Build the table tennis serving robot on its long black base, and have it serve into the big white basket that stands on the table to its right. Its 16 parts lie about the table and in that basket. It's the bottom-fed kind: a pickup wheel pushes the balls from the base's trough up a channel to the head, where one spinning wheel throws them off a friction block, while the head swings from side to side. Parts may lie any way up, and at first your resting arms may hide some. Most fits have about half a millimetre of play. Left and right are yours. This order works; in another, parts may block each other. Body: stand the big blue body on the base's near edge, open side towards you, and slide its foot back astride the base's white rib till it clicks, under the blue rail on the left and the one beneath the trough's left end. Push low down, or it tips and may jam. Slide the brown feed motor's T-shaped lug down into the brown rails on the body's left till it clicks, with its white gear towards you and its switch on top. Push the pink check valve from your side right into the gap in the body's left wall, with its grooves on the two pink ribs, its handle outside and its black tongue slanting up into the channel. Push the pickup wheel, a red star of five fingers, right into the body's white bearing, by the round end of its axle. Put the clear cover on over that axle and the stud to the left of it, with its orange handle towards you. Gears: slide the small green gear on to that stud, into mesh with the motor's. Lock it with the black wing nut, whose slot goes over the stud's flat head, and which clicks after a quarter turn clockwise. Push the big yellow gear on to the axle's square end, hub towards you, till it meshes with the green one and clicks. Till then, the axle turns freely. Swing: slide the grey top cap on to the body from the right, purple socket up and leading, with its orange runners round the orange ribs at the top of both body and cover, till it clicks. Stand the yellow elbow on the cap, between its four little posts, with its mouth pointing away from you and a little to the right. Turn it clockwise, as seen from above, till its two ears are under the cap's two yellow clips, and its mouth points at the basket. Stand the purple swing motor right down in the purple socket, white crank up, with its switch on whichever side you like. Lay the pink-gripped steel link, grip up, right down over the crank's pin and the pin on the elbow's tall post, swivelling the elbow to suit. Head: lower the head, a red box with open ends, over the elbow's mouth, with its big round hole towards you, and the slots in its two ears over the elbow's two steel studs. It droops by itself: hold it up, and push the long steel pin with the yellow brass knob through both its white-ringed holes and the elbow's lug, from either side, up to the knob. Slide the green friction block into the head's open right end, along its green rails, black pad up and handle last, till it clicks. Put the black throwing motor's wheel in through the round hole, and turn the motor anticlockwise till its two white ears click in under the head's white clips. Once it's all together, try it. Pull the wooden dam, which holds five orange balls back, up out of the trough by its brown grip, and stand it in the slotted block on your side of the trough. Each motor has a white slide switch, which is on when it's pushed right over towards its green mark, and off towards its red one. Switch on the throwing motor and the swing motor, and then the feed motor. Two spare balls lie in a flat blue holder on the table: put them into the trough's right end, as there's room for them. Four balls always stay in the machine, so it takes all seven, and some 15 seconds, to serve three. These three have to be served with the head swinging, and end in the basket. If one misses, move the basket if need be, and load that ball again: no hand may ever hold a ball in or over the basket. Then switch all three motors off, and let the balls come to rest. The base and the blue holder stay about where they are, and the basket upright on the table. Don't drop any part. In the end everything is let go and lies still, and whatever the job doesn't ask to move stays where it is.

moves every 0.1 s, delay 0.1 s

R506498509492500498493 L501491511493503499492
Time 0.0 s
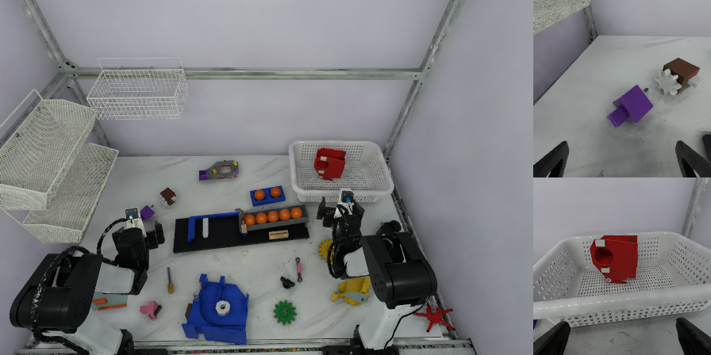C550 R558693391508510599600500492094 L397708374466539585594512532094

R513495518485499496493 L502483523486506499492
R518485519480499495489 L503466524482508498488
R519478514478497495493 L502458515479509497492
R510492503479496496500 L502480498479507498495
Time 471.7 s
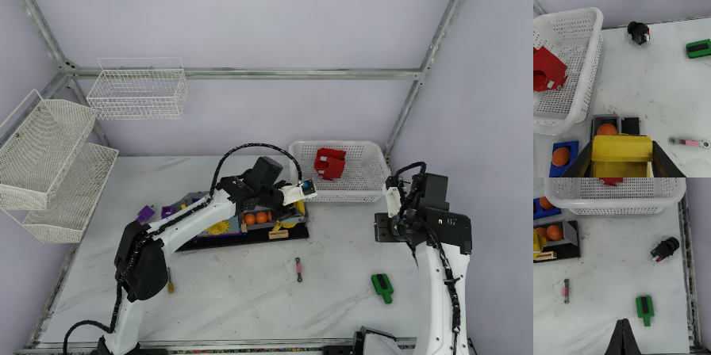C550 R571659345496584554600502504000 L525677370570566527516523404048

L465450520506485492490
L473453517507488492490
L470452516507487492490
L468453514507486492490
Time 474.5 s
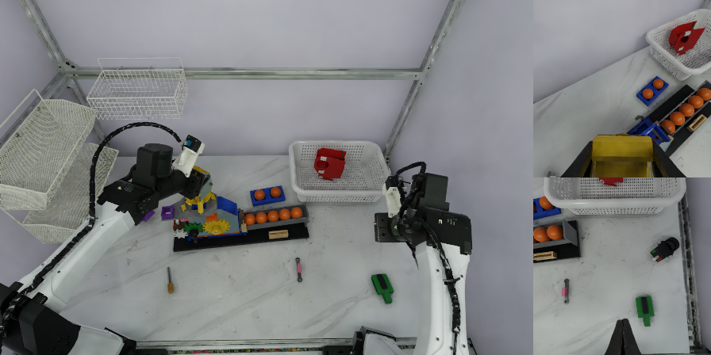C550 R571659345496584554600502504000 L455655381534558574588509453048

L493484498508495491490
L494479499509495491490
L495478499509495492490
L495479499509496492490
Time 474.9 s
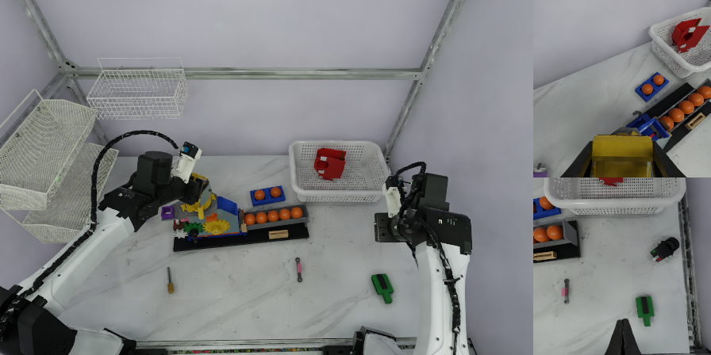C550 R571659345496584554600502504000 L454659380533559574590504457048

L494480499509496493490
L495480500509496494490
L495478501509497495490
L496476502510498495490
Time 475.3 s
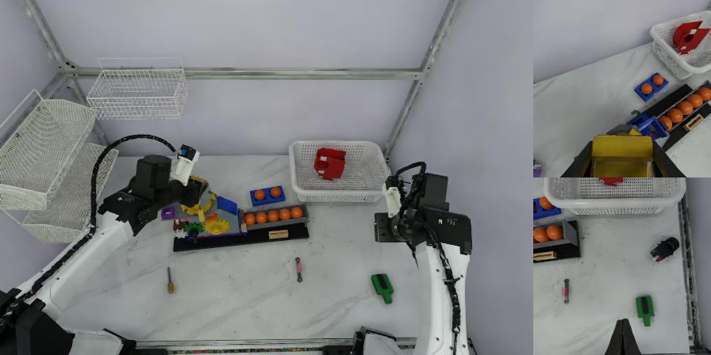C550 R571659345496584554600502504000 L454660379533559574591501458048

L496475502510498496490
L497475502510498496490
L497474502510498496490
L497474502510498496490
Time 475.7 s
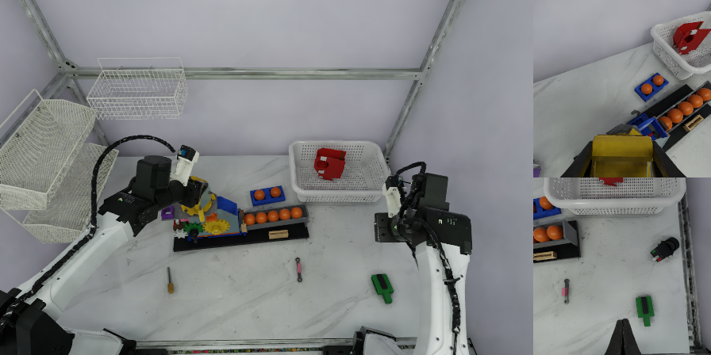C550 R571659345496584554600502504000 L453660379533558574591501459048

L497474502510498496490
L497474501510498496490
L497477501509499497490
L497482502507499498490
L497485502506499498490
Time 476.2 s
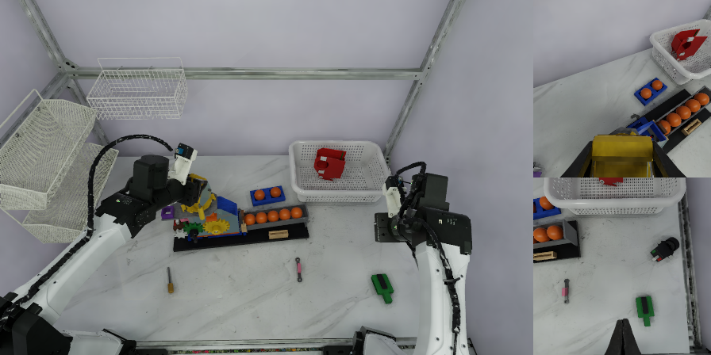C550 R571659345496584554600502504000 L453657379534555576591500459048

L497486502506499498490
L497486502506499498490
L498486502506499498490
L498485502506499498490
L498485502506499498490
L498485502506499498490
L498486502506499498490
L498486502506499498490
L498487502506499498490
L498488501505499499490
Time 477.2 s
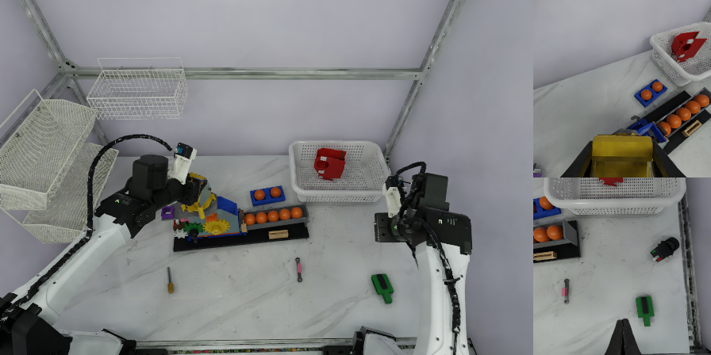C550 R571659345496584554600502504000 L453657379534554577591500459048

L497489501504499499490
L497489501504499499490
L497489501504499499490
L498489501504499499490
L498489501504499499490
L498489501504499499490
L498489501504499499490
L498489501504499499490
L498489501504499499490
L498491501504499499490
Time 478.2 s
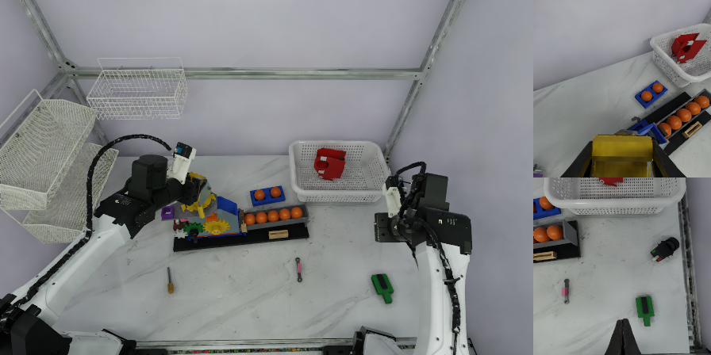C550 R571659345496584554600502504000 L453655379534553578592501460048

L499494501
L499498501
hold
L500503501
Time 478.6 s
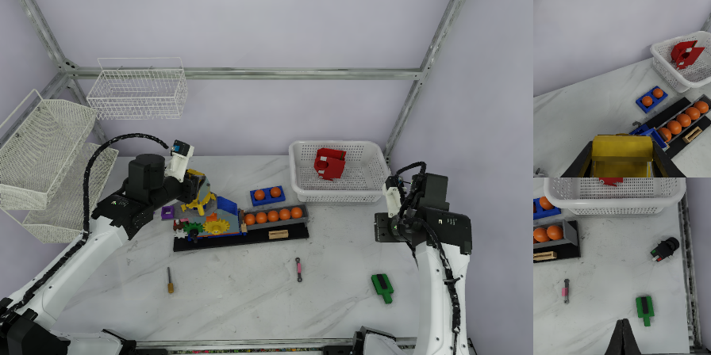C550 R571659345496584554600502504000 L453653379534550580592501460048

L500503500
L500503500
L500503500
L500503500
L500503500
L500507500
L500510501
L500512501
L500510501
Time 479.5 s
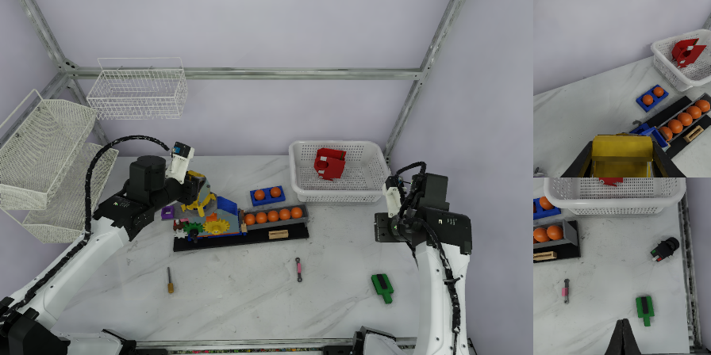C550 R571659345496584554600502504000 L453656379533551579592501460048

L500506501
L500505501
L500505501
L500505501
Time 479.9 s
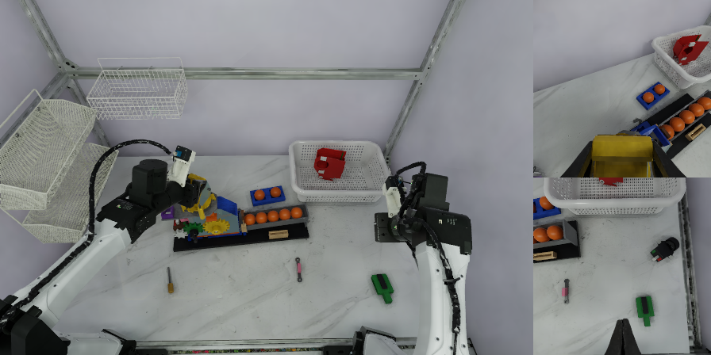C550 R571659345496584554600502504000 L453658379533551579592501460048

L500503501
hold
hold
hold
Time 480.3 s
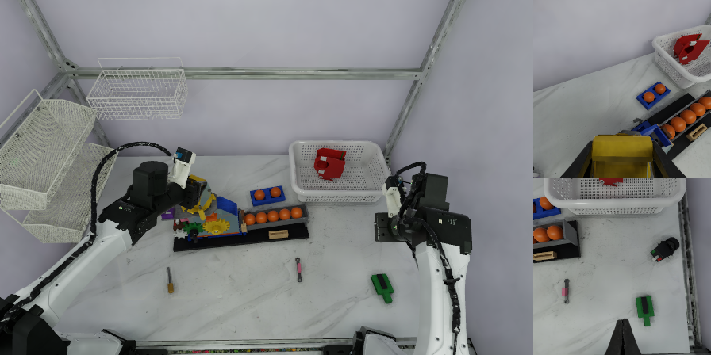C550 R571659345496584554600502504000 L453659380533551579592501461048

hold
hold
hold
hold
L500500499
L500499499
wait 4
L500502499
L501505499
L501505499
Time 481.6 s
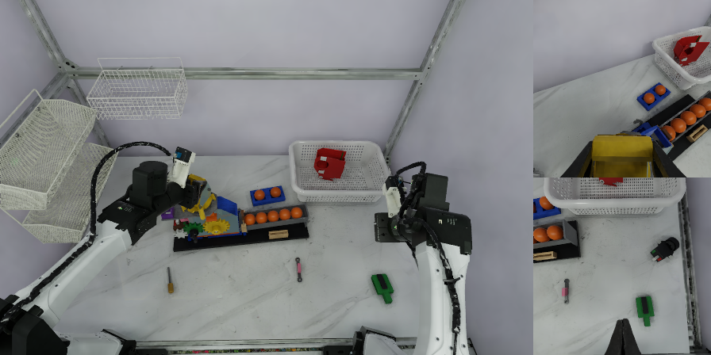C550 R571659345496584554600502504000 L452659380533550580592501461048

L501504500
hold
hold
hold
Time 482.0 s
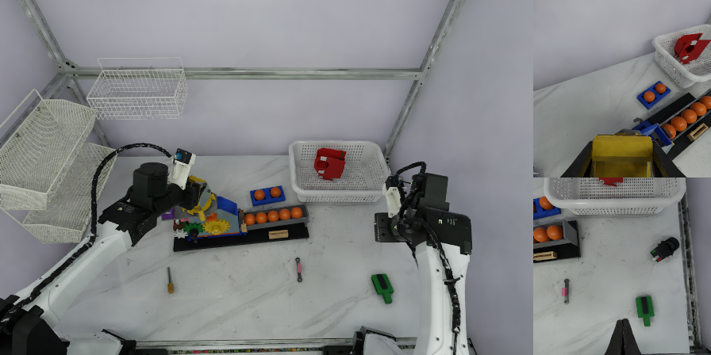C550 R571659345496584554600502504000 L452660379533551580592501461048

L501502500499501501490
L501503500
L501504500
L501505500
L501507501
L501508501498501501490
L501508501
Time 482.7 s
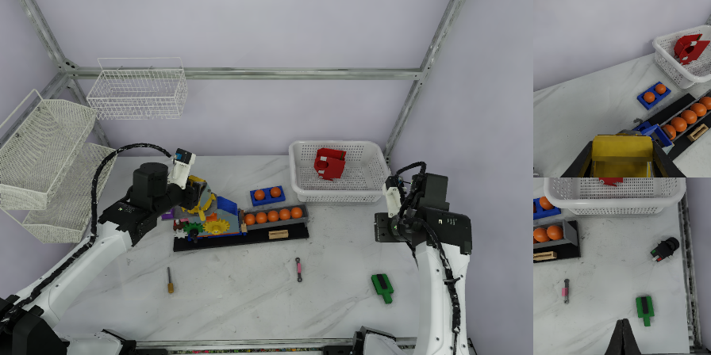C550 R571659345496584554600502504000 L452660379533550580592501461048

L501508501498500501490
L501508502
L501507502
L501507502
L501507502
L502507502
L502507502
L501507502
L501507502
L501507502
L501507502
L501507502
L501507502
L501506501
L501505500
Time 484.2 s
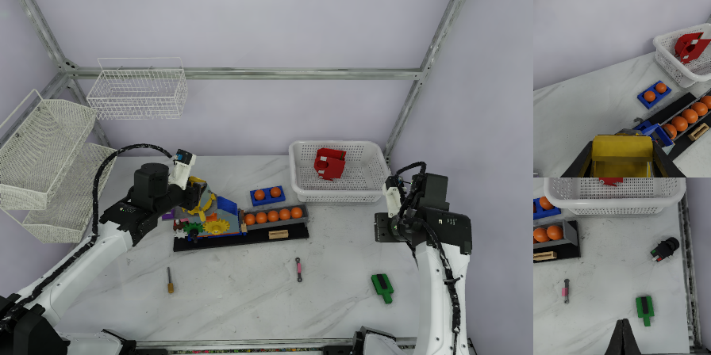C550 R571659345496584554600502504000 L452661380533551579592501461048

L501504500
L501504500
L501504500
L501504500
L501504500
L501504500
L501503500
L501503500
L501503500
L501503500
L501501500
L501500500500500500490
L500500500500500500515
L500500500500500500515
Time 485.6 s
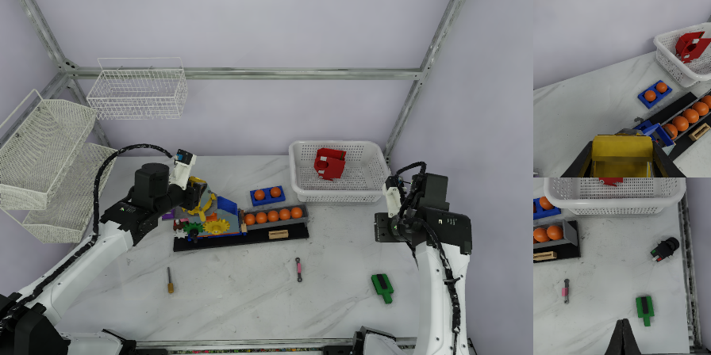C550 R571659345496584554600502504000 L452661380533551579592501461048

L500500500500500500513
hold
hold
hold
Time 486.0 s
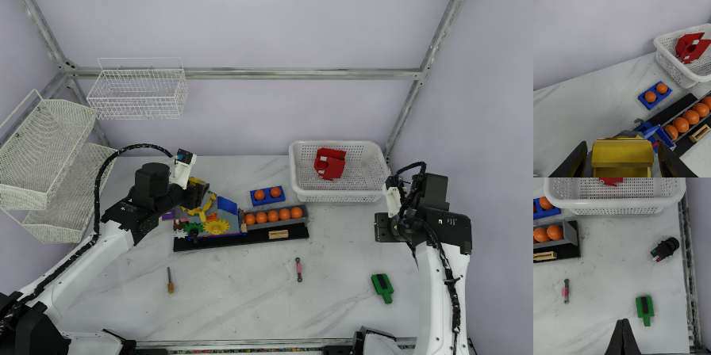C550 R571659345496584554600502504000 L453661380533551580592501461061

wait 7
L496500494498500501500
L494500489497500501500
L492496484
L492491482
L493492485
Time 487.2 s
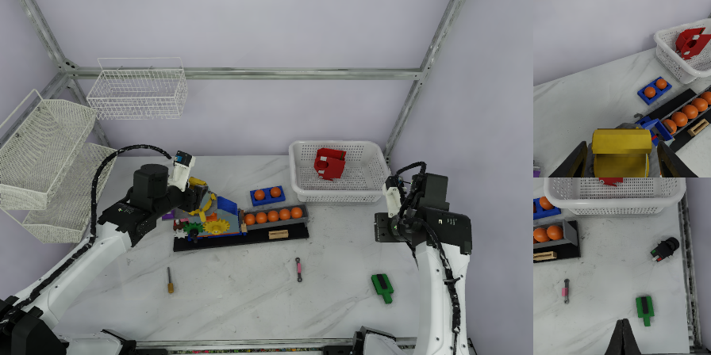C550 R571659345496584554600502504000 L451660377532553579592501461061

L492490484501500500500
L491488481501500500500
L492491485
L495493491
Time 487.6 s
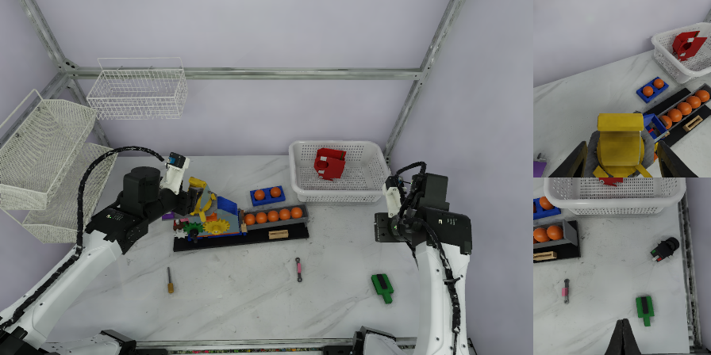C550 R571659345496584554600502504000 L449656372533551580592502461061

L497500497
L498504500
L498503500
L498502500
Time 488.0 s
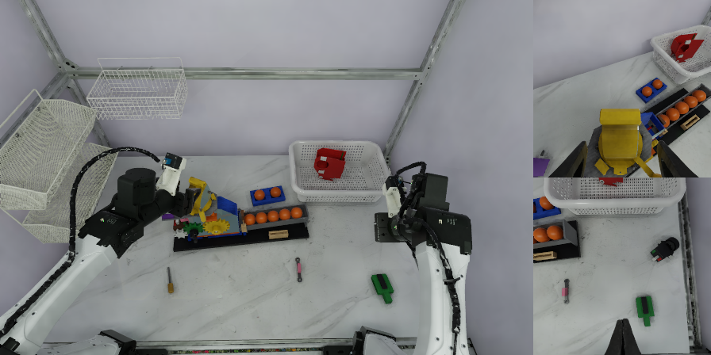C550 R571659345496584554600502504000 L449655371533551580592502461061

L499502501
L499502501
L498502501
L498502501
L499502501
L499502501
L499502501
L499502501
L499502501
L496479496
L494456492
L495431494
L497421498500500500500
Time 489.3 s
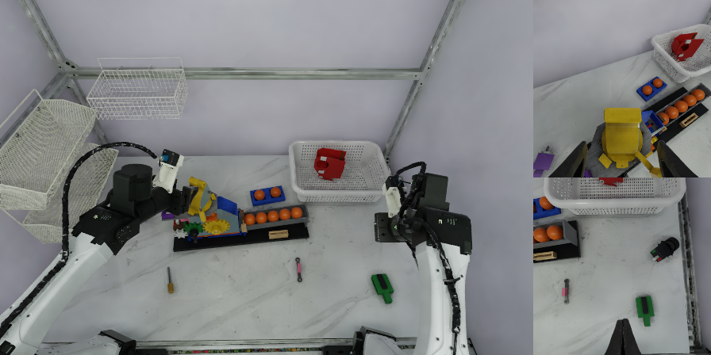C550 R571659345496584554600502504000 L448648370532551580592502462061

L496431498496499503500
L493445496491498505500
L483483503487493510500
L475515511484489515500
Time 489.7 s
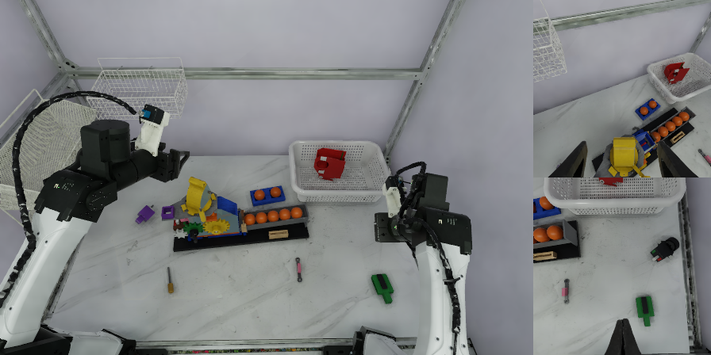C550 R571659345496584554600502504000 L447616372532547582593503462061

L476534511484489515500
L475541515485489516500
L473536515488489516500
L472526515492489514500
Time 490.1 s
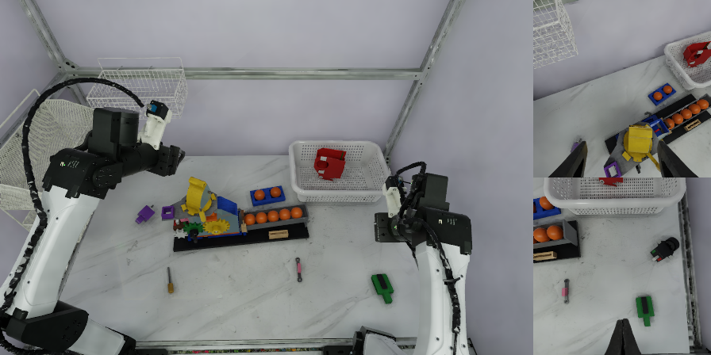C550 R571659345496584554600502504000 L442628376519562576595509469061

L471526518492488515500
L470528518492488516500
L472524516493489515500
L469526514492489517495
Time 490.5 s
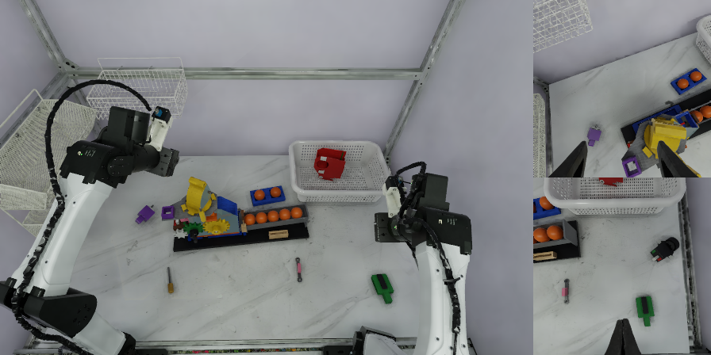C550 R571659345496584554600502504000 L433639382501572570595521477061

L467527514491489518495
L470523512492490516500
L468525511491490517500
L466525509490490519500
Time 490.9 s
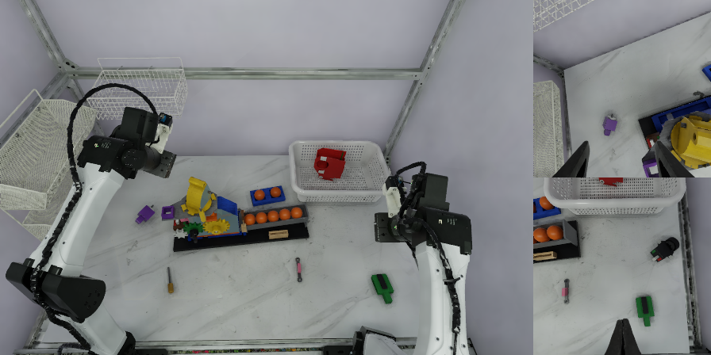C550 R571659345496584554600502504000 L426647386487576563593531482057

L469520507492492517500
L467522506490491518500
L464524505489491520500
L469520503490492517500
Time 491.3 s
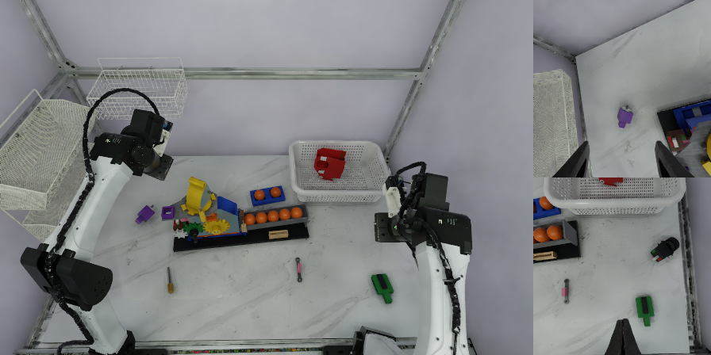C550 R571659345496584554600502504000 L417656389470579554588544485057

L467524502488492518500
L465524501487492520500
L471518500490494517500
L474524500488495516500
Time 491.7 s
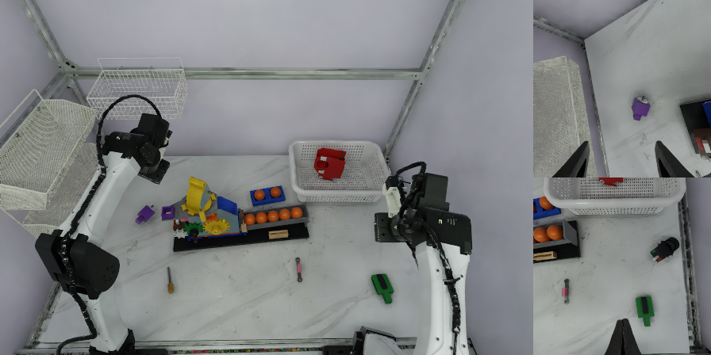C550 R571659345496584554600502504000 L409665391456579542582555483057

L477530500486496515500
L478536499485495515500
L482544499483496514500
L486546497483497512500
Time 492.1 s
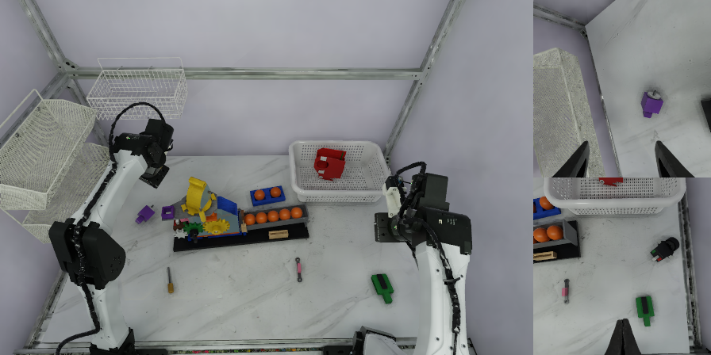C550 R571659345496584554600502504000 L405673392449579535578560480057

L488547495483498510500
L489536494486498509500
L490537493486498508500
L490539493487498508500
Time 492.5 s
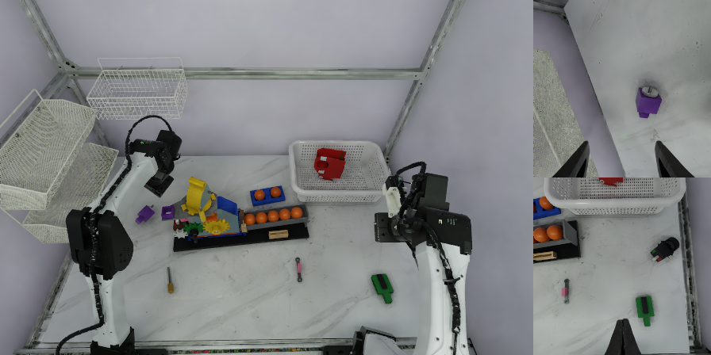C550 R571659345496584554600502504000 L404686392445580524575560472057

L490544492485498508500
L491539493487499508500
L491534493489499508500
L492527492491499507500
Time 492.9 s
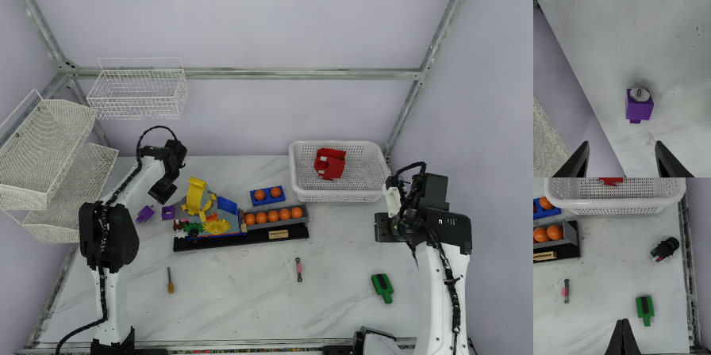C550 R571659345496584554600502504000 L403699391443581514573558465057

L492524493492499507500
L492523493492499507500
L492521493492499507500
L492518492493499507500
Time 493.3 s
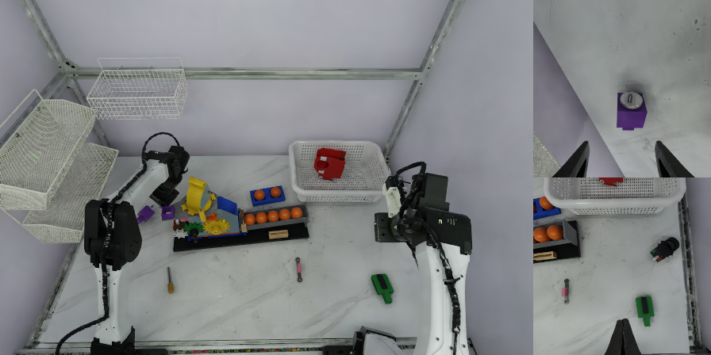C550 R571659345496584554600502504000 L403704391442581512573558463057

L493515492493499507500
L492514491494499506500
L493515492493499506500
L493515491493499506500
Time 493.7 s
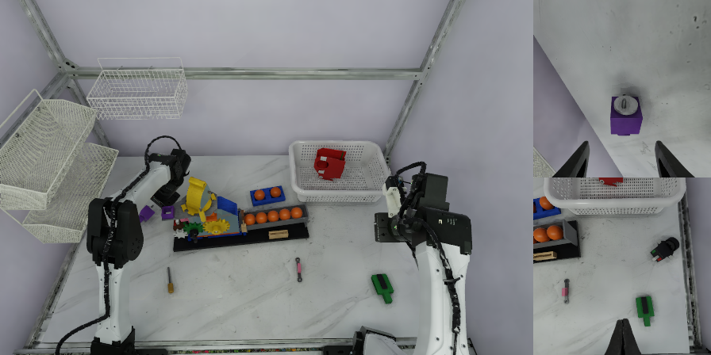C550 R571659345496584554600502504000 L403707391441580510572557462057

L493513492494499506500
L493509492494499506500
L493506492495499506500
L493506492495499506500
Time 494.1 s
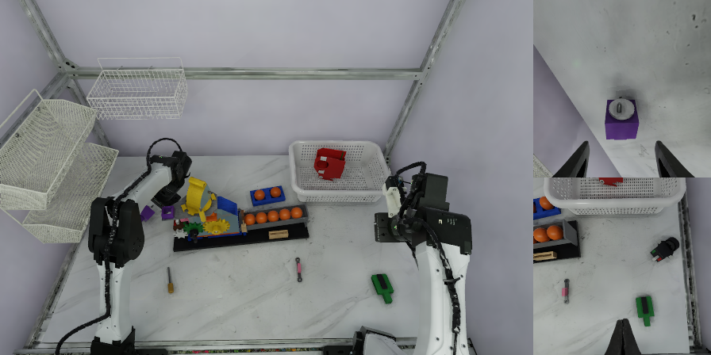C550 R571659345496584554600502504000 L403709391441580509572557461057

L493506492495499506500
L493505491495499506500
L493506491494499506500
L493506491494499506500
L492505491494499506500
L493505491494499506500
L493505491495499506500
L493505491495499506500
L493504491495499506500
L493504491494499506500
L492504491494499506500
L493504490494499506500
L493504491494499506500
L493504491494499506500
L492504490494499506500
L493504491495499506500
L493504491495499506500
L493504491495499506500
L493504491495499506500
L492504491495499506500
L493504491495499505500
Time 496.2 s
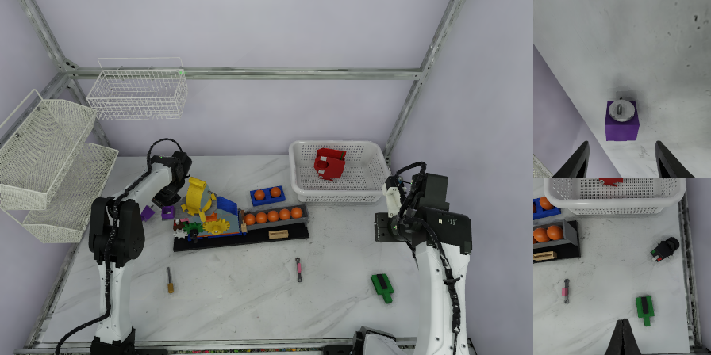C550 R571659345496584554600502504000 L402710391440579509571558461057

L495504491495499504500
L496503493496499503500
L497502494496499503500
L497503494497499502500
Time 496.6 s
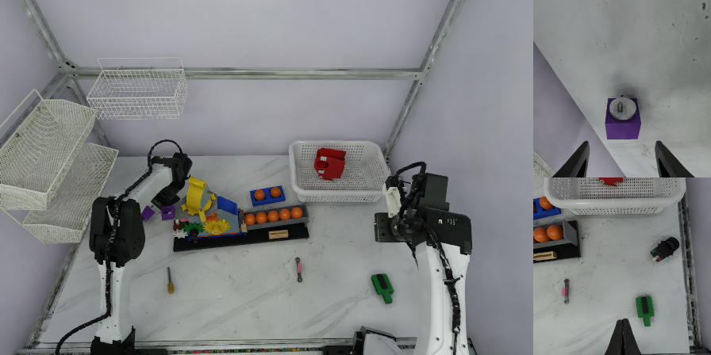C550 R571659345496584554600502504000 L401710390439579507570559460057

L498502495497499502500
L498501496498499502500
L496503496498499502500
L494505496498499502500
L492508496498499502500
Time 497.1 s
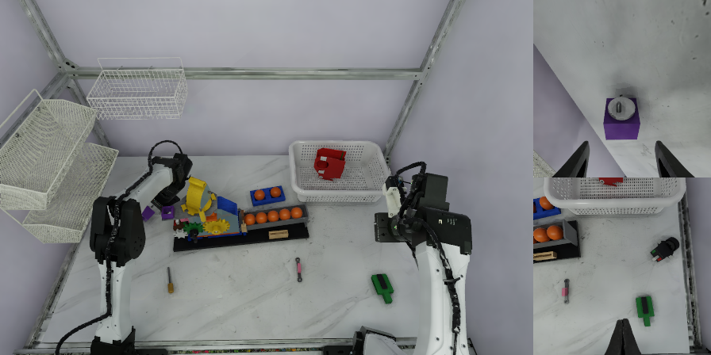C550 R571659345496584554600502504000 L401711389438579507570558459057

L491509497498499502500
L492507498
L494504499
L496503499
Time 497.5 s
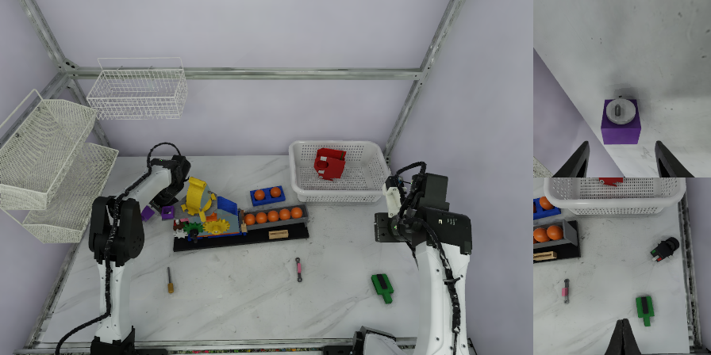C550 R571659345496584554600502504000 L400713389438578506571558460057

L497503498
L497502498
L497502498
L496502497
L497502497
L497502497498500502500
L496502497
L496503497498500502500
L497502497
L497502497
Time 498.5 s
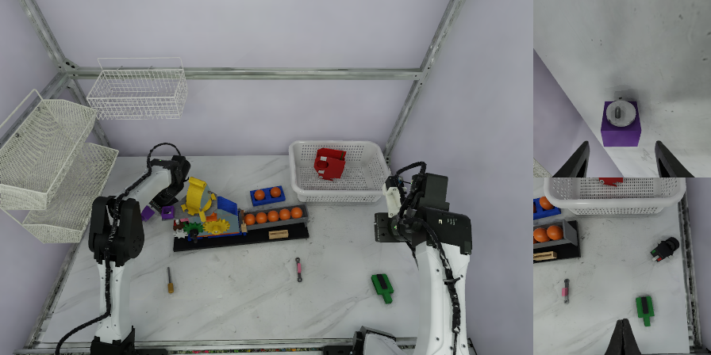C550 R571659345496584554600502504000 L400713389438578506570559460057

L497501497
L497501497
L497501497
L497501497
L497501497
L497501497
L497502497
L498502498
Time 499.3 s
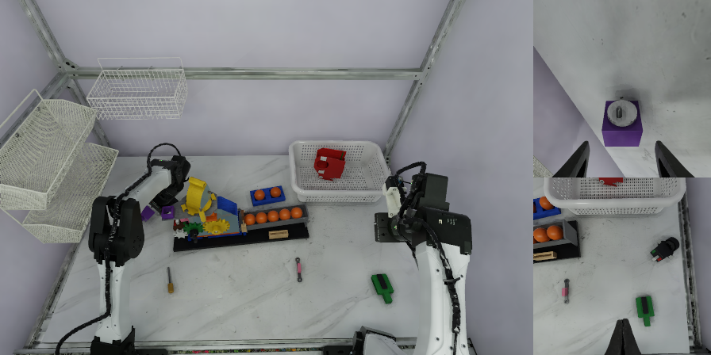C550 R571659345496584554600502504000 L399713389437578506570559460057

L499502498
L499501498
hold
hold
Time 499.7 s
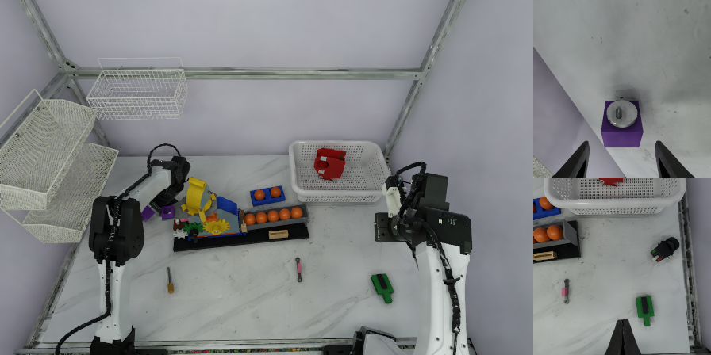C550 R571659345496584554600502504000 L399713389437577506569559459057

hold
L497504499
L494508500
L492511500
L491511503
L495508505
L496507506
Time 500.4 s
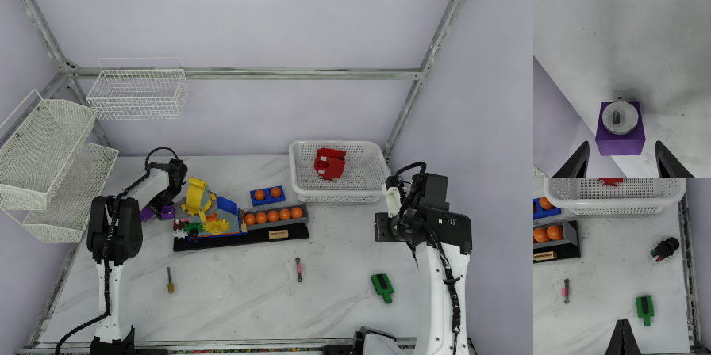C550 R571659345496584554600502504000 L396716387437577503570558458057

L497507506
L497507505
L496508505
L495508505
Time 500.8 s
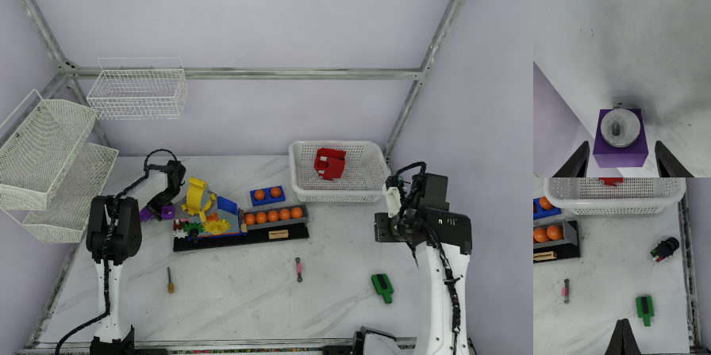C550 R571659345496584554600502504000 L395718388437577504569559458057

L495508505
L497506505
L499503505
L501502504
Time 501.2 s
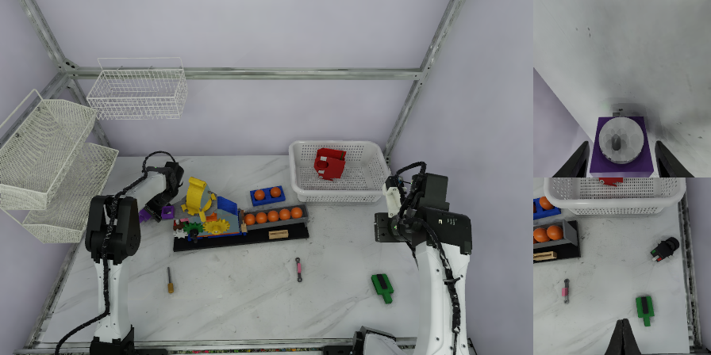C550 R571659345496584554600502504000 L393720388437577504570559458057

L501501503
L501501503
L501500503
L501500504
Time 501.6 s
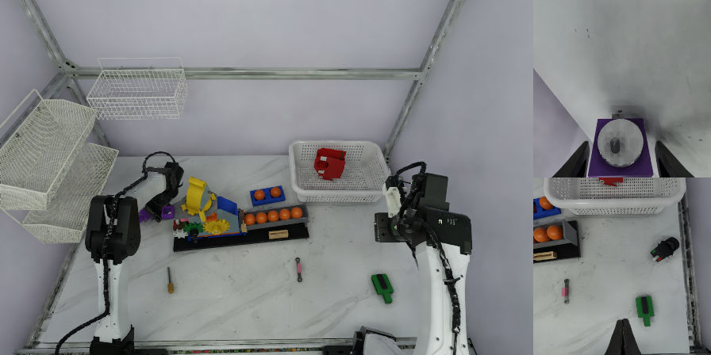C550 R571659345496584554600502504000 L393720388437577504569559458057

L501500504
L501500504
L501500504
L501500504
L501500504
L501500503
L501500503
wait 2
